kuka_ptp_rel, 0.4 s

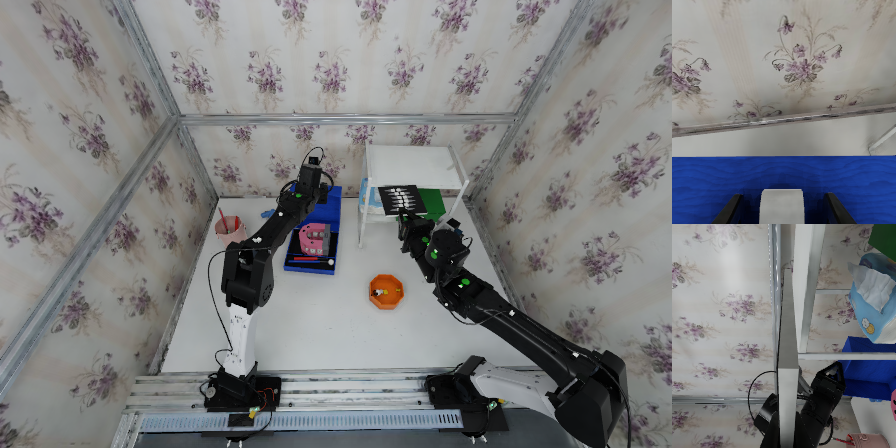R joints 36 65 52 12 23 90, 349 -124 355, 97 23 -2, -2 -1 -100, 6. L joints -21 124 112 -21 -12 -7, 588 119 217, 84 -9 -53, -12 -99 -1, 46. Camera -119 65 882, 63 -2 -77, -1 -100 1

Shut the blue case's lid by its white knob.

R: GRIP(0.0)
L: PTP_REL {A1 -0.14, A2 -0.12, A3 -0.42, A4 0.47, A5 -0.42, A6 -0.14}
L: GRIP(31.7)
